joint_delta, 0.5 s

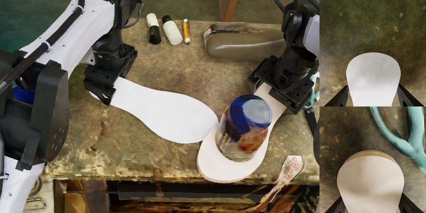R joints -6 131 102 -60 0 33, 442 -276 19, 3 1 -100, -64 -77 -3, 73. L joints -19 150 136 -77 4 -86, 466 58 15, -4 -6 -100, 92 -39 -1, 72. Camera -1 4 723, 51 -5 -86, 0 -100 6

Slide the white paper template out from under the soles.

R500500500500507498491 L535510528492467534494
